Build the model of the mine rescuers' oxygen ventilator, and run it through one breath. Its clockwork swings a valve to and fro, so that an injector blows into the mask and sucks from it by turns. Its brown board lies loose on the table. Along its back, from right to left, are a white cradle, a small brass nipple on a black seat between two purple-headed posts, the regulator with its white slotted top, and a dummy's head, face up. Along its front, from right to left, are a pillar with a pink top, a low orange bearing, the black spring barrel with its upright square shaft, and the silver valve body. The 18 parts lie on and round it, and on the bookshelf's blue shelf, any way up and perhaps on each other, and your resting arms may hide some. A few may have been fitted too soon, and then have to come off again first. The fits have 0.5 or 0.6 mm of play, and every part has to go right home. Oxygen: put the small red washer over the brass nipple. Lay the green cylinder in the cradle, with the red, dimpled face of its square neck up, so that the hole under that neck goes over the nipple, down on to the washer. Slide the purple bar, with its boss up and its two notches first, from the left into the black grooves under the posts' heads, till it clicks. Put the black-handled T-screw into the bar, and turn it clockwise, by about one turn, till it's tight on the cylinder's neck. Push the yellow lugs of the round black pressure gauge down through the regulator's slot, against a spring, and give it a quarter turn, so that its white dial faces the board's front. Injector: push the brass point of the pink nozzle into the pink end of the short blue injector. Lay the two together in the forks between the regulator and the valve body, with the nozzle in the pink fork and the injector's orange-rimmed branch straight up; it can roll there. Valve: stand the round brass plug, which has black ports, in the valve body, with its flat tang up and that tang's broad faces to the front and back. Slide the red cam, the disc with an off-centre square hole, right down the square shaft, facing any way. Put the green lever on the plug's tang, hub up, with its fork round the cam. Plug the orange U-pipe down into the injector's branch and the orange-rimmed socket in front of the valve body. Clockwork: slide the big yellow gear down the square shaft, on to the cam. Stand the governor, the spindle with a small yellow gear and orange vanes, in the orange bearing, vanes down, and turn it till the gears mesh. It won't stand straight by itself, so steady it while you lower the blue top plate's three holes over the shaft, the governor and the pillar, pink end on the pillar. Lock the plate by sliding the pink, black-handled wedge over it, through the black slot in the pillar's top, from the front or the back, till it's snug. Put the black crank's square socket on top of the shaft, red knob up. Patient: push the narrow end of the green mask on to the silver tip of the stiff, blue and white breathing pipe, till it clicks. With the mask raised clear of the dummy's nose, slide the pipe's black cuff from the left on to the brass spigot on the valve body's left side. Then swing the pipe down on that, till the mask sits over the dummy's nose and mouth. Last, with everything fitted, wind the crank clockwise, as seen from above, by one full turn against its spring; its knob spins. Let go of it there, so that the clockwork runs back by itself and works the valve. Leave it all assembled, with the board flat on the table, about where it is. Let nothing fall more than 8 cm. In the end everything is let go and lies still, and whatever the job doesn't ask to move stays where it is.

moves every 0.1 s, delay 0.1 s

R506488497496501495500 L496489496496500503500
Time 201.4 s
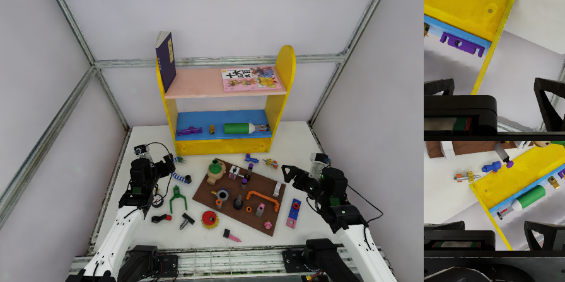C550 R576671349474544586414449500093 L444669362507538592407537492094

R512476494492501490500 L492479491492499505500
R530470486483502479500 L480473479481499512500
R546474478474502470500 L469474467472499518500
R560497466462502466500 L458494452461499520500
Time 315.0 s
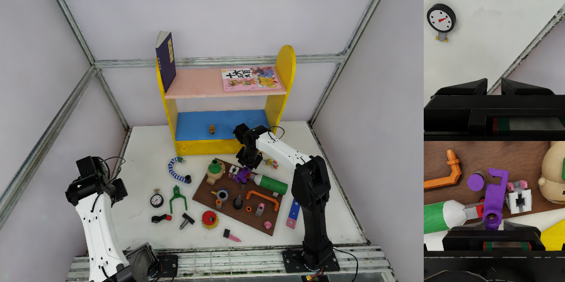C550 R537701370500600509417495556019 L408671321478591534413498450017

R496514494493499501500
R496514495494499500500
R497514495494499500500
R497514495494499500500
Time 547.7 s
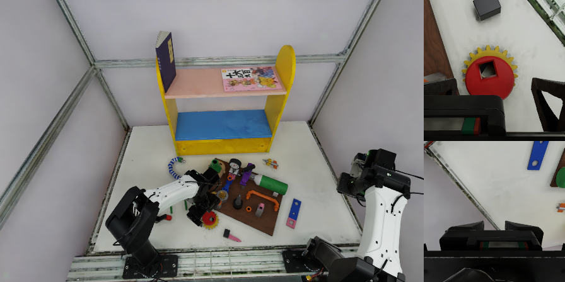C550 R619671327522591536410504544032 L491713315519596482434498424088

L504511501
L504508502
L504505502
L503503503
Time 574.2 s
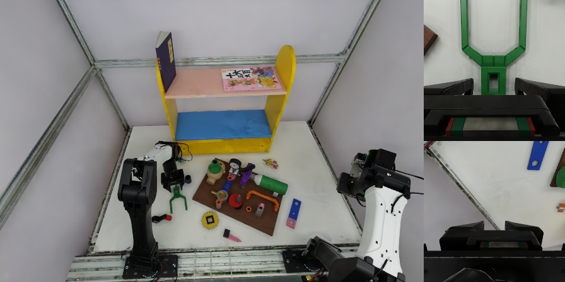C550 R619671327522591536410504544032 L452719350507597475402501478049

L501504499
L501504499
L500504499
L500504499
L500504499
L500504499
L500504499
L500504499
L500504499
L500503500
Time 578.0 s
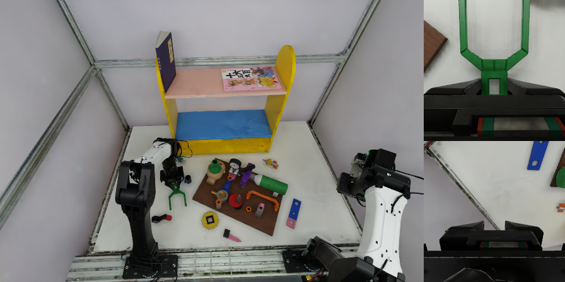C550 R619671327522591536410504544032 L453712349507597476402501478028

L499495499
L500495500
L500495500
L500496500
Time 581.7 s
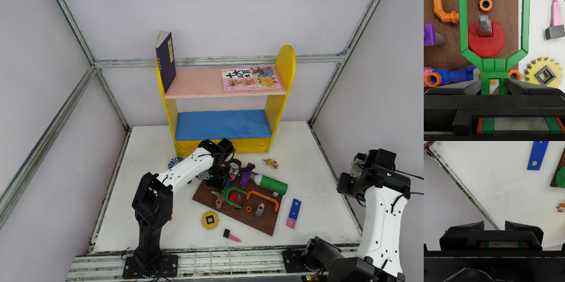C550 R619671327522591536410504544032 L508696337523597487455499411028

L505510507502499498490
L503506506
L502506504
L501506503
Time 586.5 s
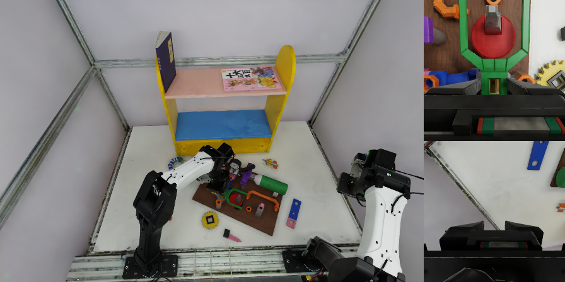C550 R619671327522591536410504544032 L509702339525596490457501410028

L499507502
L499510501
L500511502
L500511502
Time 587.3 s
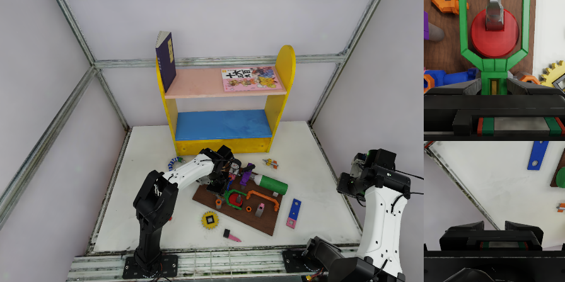C550 R619671327522591536410504544032 L509706339525596491458503409028

L500513500
L500512500
L500510500
L500508500
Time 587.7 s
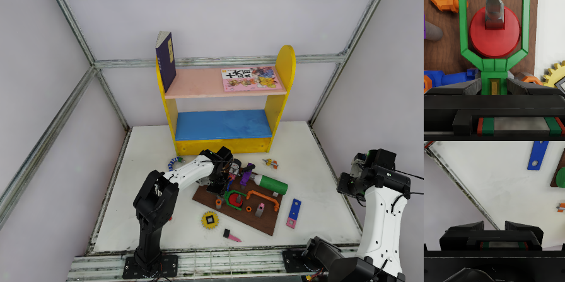C550 R619671327522591536410504544032 L509707339526596491458503409028

L500508500
L500508500
L500508500
L500507500
L500507500
L500506500
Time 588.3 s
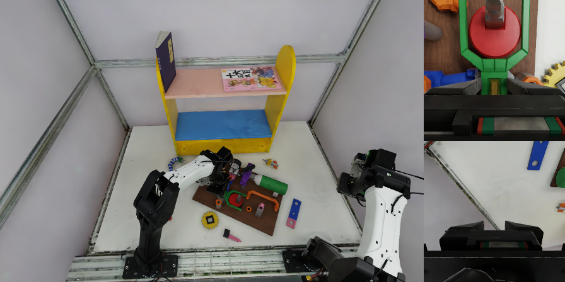C550 R619671327522591536410504544032 L509708339525596491458503409028

L500506500
L500506500
L500506500
L500506500
L499507499499500502490
L498509498499500504490
L498510498499500505490
L496511498499500506490
L494513498499500508490
L493514497499500509490
L492515496499500510490
L492517496500500511490
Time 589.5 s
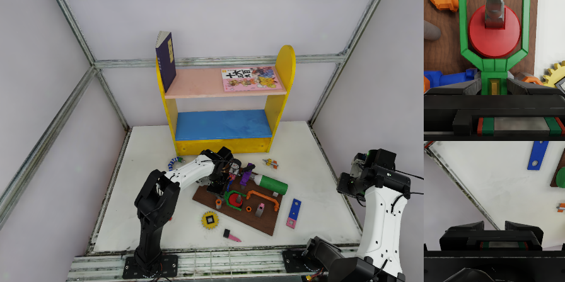C550 R619671327522591536410504544032 L509708339525596490458501409028

L491517496500500511490
L492513495499500509490
L500500500500500500490
L500500500
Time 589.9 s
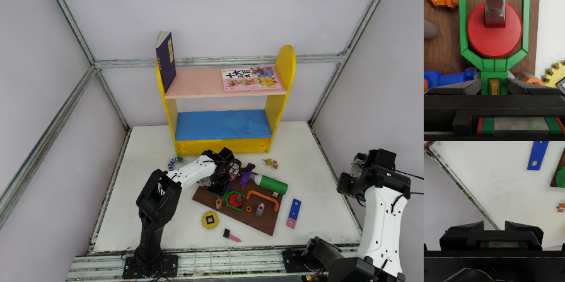C550 R619671327522591536410504544032 L509709339522597491458501409028

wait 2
L501499499
L501497499
L501497499500501500514
L500497499500500500511
L500497499500500500508
L500496499
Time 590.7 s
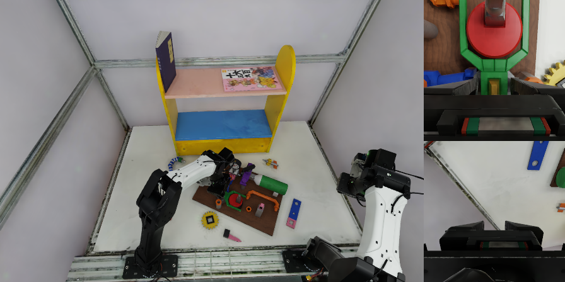C550 R619671327522591536410504544032 L509709339522597490458501409038

L501496499
L501496499
L501496499
L500496499
L499490500
L497484501
L494471502
L492458504
L492464503
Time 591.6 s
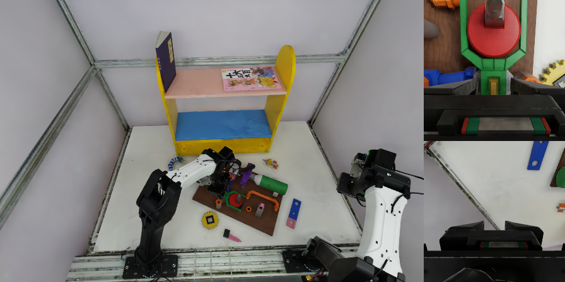C550 R619671327522591536410504544032 L508705340522597490459500409038

L492474500
L493483495
L495484497
L497484499502503499500
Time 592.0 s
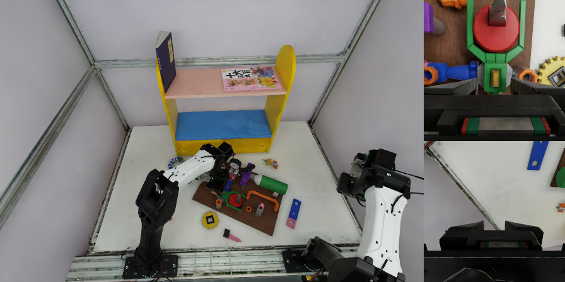C550 R619671327522591536410504544032 L507703340521597489460498409038

L498484500503503499500
L498484501503502498500
L499485501503502498500
L499485500503502498500
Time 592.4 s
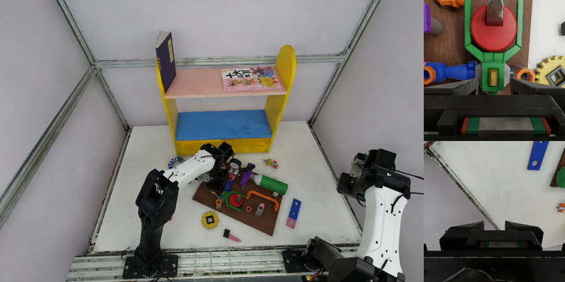C550 R619671327522591536410504544032 L507702340520597488459498409038

L499485500503502498500
L499485500503502498500
L499485500503502498500
L499485500503502498500
L499486501503502498500
L499488501502501498500
L500493502
L499498501
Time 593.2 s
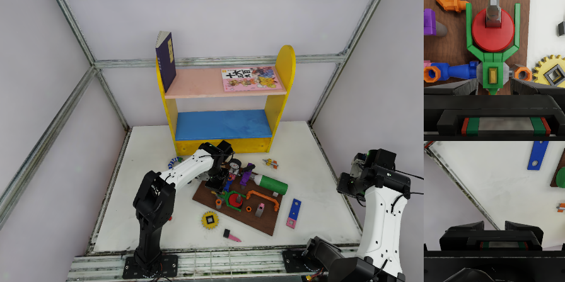C550 R619671327522591536410504544032 L507699340522597490458500409038

hold
hold
hold
hold
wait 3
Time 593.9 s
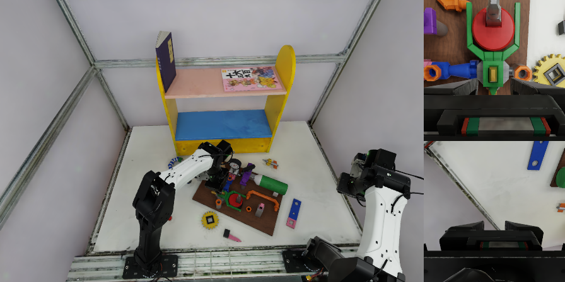C550 R619671327522591536410504544032 L506699340522597490458500409038

hold
R494493501498494500500 L493488499504506499500
R487486502496488500500 L485477498507511499500
R475489504493474501500 L465468494514523498500
R464497506491463502500 L448467489520533499500
R457511504488456504500 L433474485524540503500
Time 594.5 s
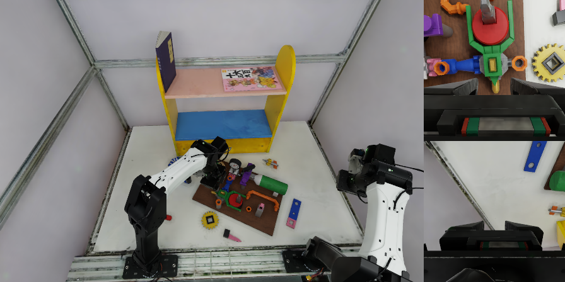C550 R615668329516592536404506526032 L499689339526597498445513418038

R453518504488452505500 L430480486527544506500
R453522505490451505500 L428485488528545511500
R451525505491450505500 L426488490528545515500
R450532504492449506500 L423489491526540519500
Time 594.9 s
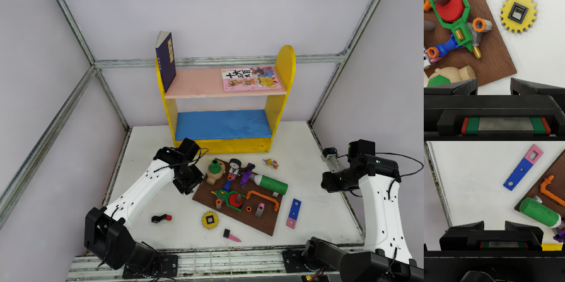C550 R601674332497596528402504478032 L475680333524596516418529450038

R449535505492449506500 L422490490524536522500
R448540507494450507500 L421492489520528525500
R446543509496450507500 L421494488516522527500
R446550510498454507500 L421495488511512527500
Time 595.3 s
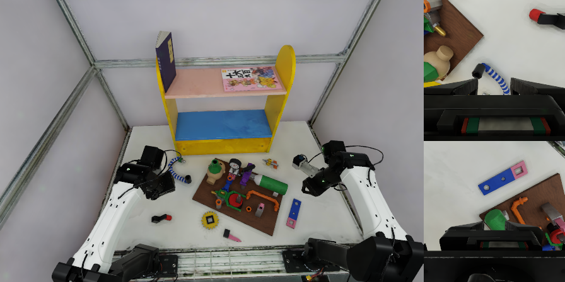C550 R585686334482598513426495433032 L448674329512593535405521477038

R446554511499459506500 L420495488506505527500
R456553510501471505500 L420496489501493521500
R465550510503481504500 L419496489498483516500
R478538509503491504500 L431497491498480510500
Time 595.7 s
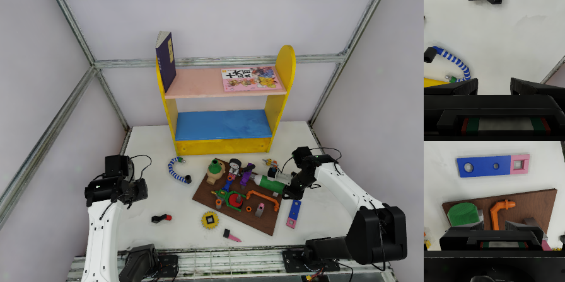C550 R571704335476597502454490411032 L422671322489591539406503467038

R485528508503495503500 L443495496499480507500
R490515506502498503500 L466496502500489504500
R492508502501499503500 L482497507501495503500
R495504498 L491497509501500503500
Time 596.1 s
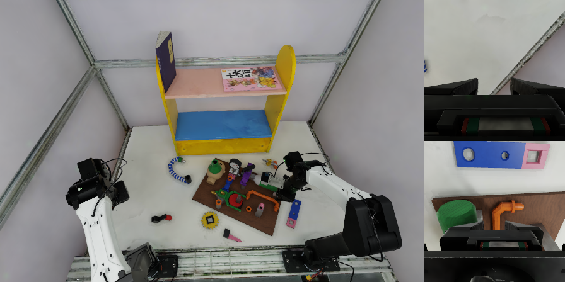C550 R568710338475597505457494410032 L410671319480592534413499451038

R496504495498499502500 L493497510502500503500
R496504493497499502500 L493497510502500503500
R496503492496499502500 L494498510502500503500
R496503492496499502500 L494498510
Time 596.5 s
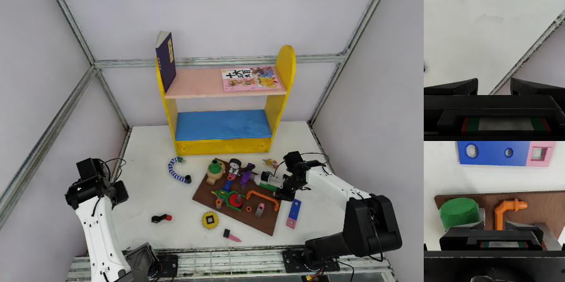C550 R568710339475597506457495410032 L410671319479592534413498451038

R496503492496499502500 L494498510
R496503492496499502500 L493498510
R496503492496499502500 L494498510
R496503492496499502500 L494498510
R497503493497500502500 L494498510
R498503494497500501500 L494498510
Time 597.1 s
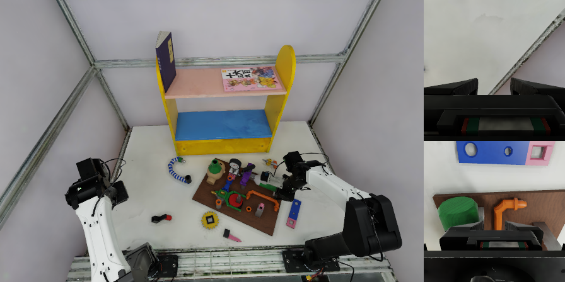C550 R567710339474596505458494410032 L410671319479592533413498451038

R499503495 L494498510
R500502496 L494498509
R500501497 L495498509
R500501497 L495498509
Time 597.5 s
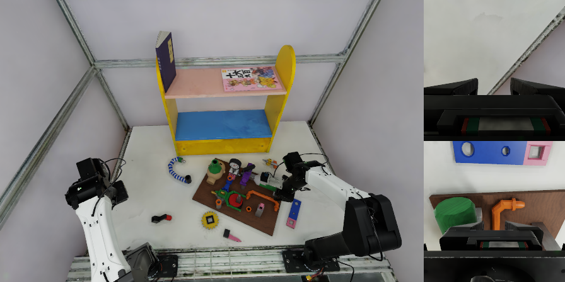C550 R567710338474596505458493410032 L409671319479592534413498451038

R500501497 L495498509
R500501497 L495498509
R500501497 L495498509
R500501497 L495498509
R500501497 L496498508
R500501498 L497498505
L498498503
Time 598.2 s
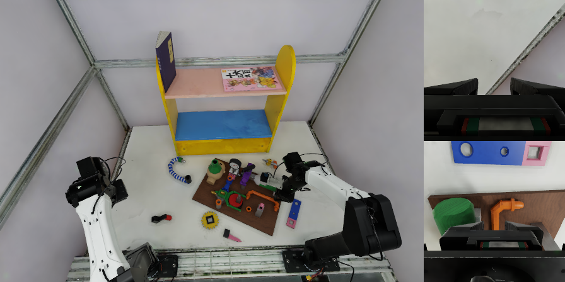C550 R567711338474596504458492410032 L408671321477591535413497451038

L499499501
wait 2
R499503499
R498506500
R497508500
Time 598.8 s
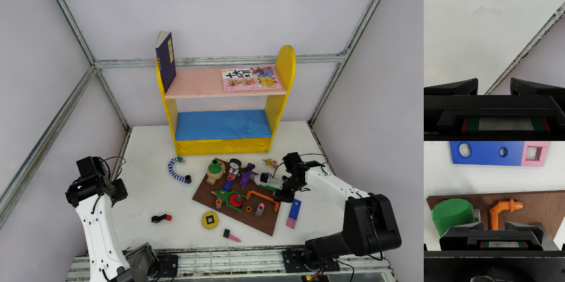C550 R567711337474596502458491410032 L408670321477591535413497451038

R497508503501500501500
R497508505
R497507507
R496507507
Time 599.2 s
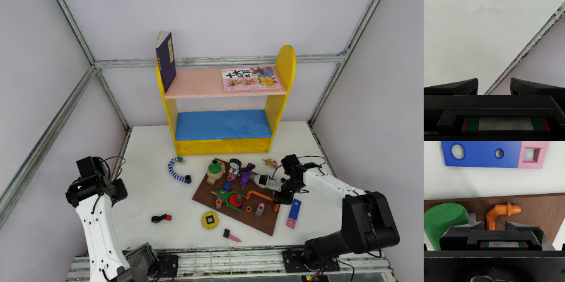C550 R566714336474596501458489410032 L408670321477591535413497451038

R496507507
R496508507
R496508507
R496508507
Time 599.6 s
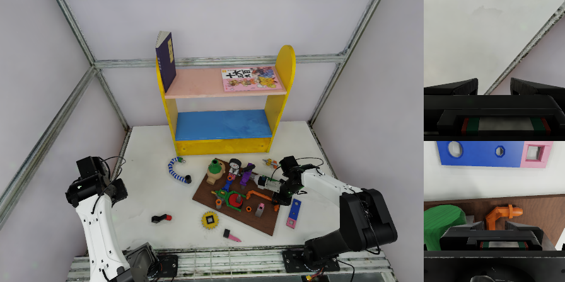C550 R565717336474596501459489410032 L408670321477591535413497451038

R497505507
R498502506
R499500506
R499499506
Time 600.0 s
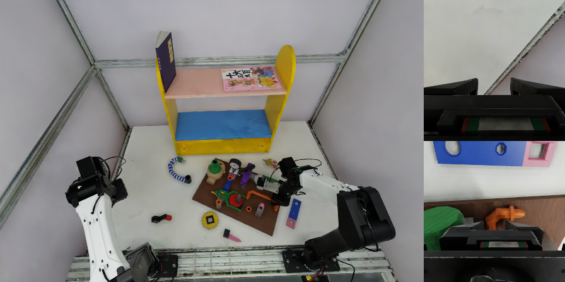C550 R565719336473596501458490410032 L408670321477591535413497451038

R499499505
R499499505
R499499505
R499499505
R499499505
R499499504
R500499503
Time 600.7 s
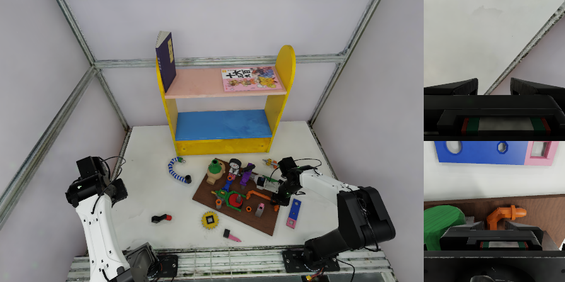C550 R565719337473596502458490410032 L408670321477591535413497451038

R500500502
hold
R500500502501499500500
R500501503
R500501503501499500474
R500501503501499500474
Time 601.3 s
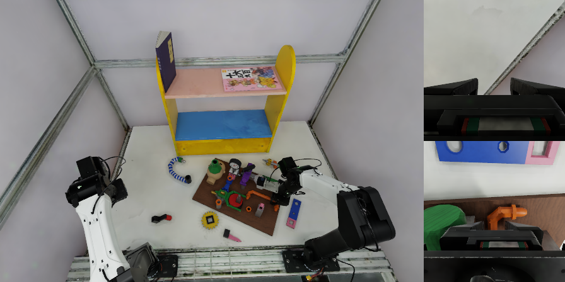C550 R565719337473596502458490410019 L408670321477591535413497451038

R500500503501499500487
R500500503501499500493
R500500502501499500493
R500499502501499500493
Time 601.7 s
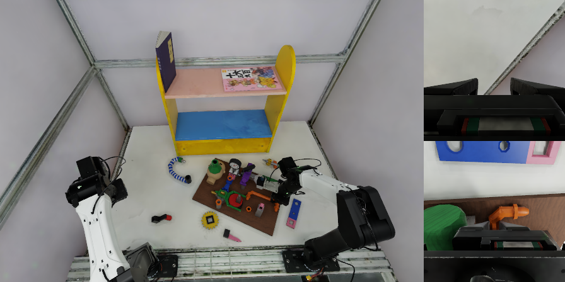C550 R565719337473596502458491410014 L408670321477591535413497451038

R500500502
R500500502
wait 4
R500494501
R500488501
R500474501
R500461502
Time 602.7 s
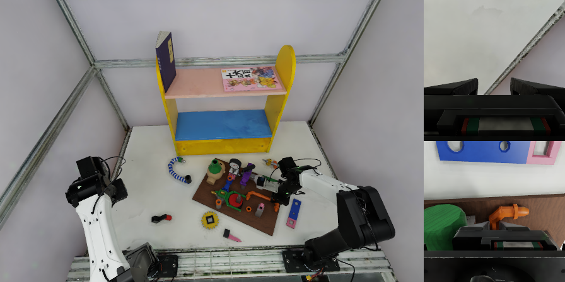C550 R564718337473596502459490409014 L408670321477591535413497451038

R500465502
R501476498
R502489494
R502493494
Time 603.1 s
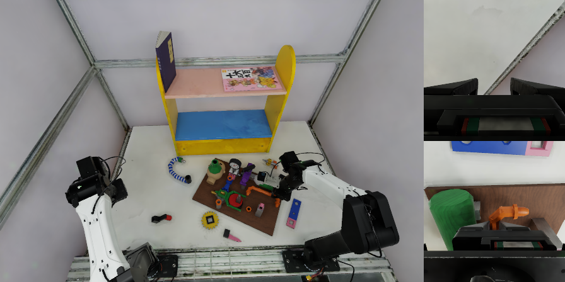C550 R564711338473596504459492409014 L408670321477591535413497451038

R501493497
R501493499
R500493500
R500493500
